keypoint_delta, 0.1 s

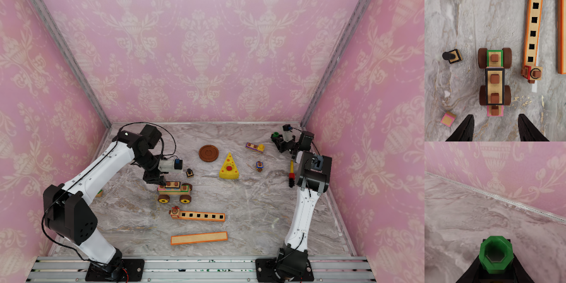R 341 847 732, -51 30 80, 84 0 54, 29. L -197 708 405, 31 95 0, -1 0 -100, 51. Camera 872, -1 77 64, 100 1 0

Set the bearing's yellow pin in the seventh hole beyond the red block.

R500486499507502505493502496 L494495507500501498492502506
